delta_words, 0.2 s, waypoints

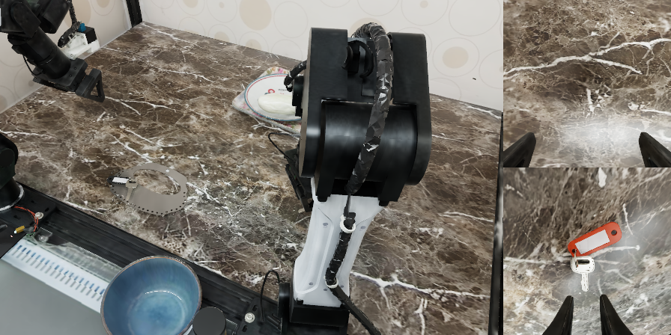R 107 557 463, 0 100 1, 32 1 -95, 28. L -373 506 730, 17 91 37, 91 0 -42, 94. Camera 592, 1 71 70, 100 -1 0

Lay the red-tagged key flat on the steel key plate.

R down 13 away 4 ccw 1 open 1 L right 0 open 1
